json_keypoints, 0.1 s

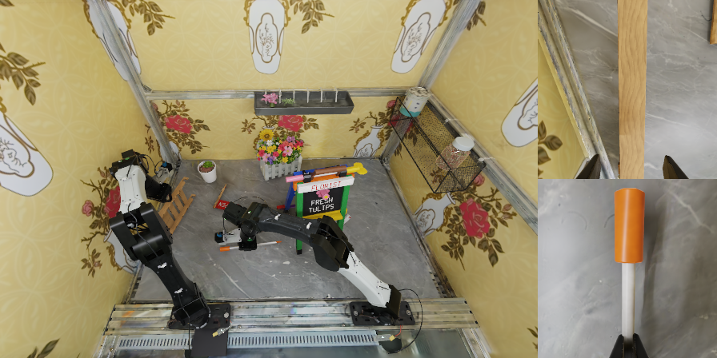R 236 170 48, 0 24 -97, 99 11 3, 7. L 384 481 176, 25 -5 -97, -29 -96 -3, 46. Camera -140 64 889, 65 0 -76, -1 -100 -1
{"right": {"points": [235.9, 141.3, 164.4, 222.4, 168.9, 47.6, 249.6, 171.9, 48.4]}, "left": {"points": [353.3, 487.5, 291.9, 374.2, 449.9, 175.1, 393.2, 513.1, 176.8]}}

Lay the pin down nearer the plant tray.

{"right": {"points": [231.5, 144.0, 162.6, 215.1, 173.2, 46.9, 234.6, 177.3, 46.9]}, "left": {"points": [349.8, 487.1, 293.4, 369.3, 446.5, 177.3, 388.5, 510.5, 177.3]}}
